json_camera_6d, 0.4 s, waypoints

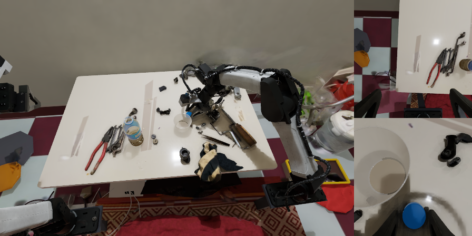R 61 -24 822, -56 65 51, -41 -75 51, 40. L -442 -34 486, -5 12 99, 99 -10 6, 94. Camera 691, 0 -56 -83
{"right": {"position": [0.061, -0.024, 0.822], "rotation": [-0.723, -0.075, -0.687, -0.410, -0.754, 0.514], "gripper": 0.040}, "left": {"position": [-0.442, -0.034, 0.486], "rotation": [-0.106, -0.987, 0.118, 0.993, -0.099, 0.060], "gripper": 0.094}}

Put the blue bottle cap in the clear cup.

{"right": {"position": [0.061, -0.021, 0.829], "rotation": [-0.733, -0.079, -0.676, -0.400, -0.754, 0.522], "gripper": 0.022}, "left": {"position": [-0.442, -0.034, 0.486], "rotation": [-0.106, -0.987, 0.118, 0.993, -0.099, 0.060], "gripper": 0.094}}
